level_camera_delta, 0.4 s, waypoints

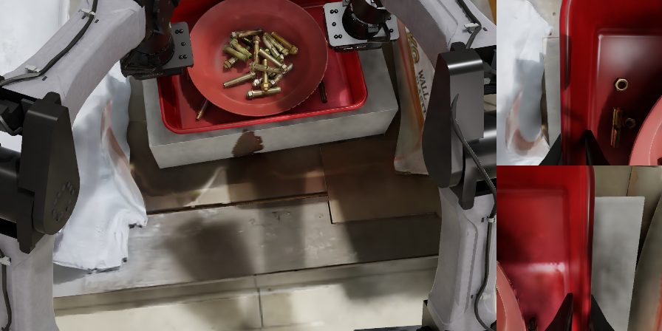R 151 759 485, -6 98 20, 99 3 14, 13. L -142 755 440, -4 98 21, 99 1 17, 17. Camera 907, -1 94 34, 100 1 0

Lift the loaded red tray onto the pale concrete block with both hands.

R502504511502499497494 L506508510502502500493
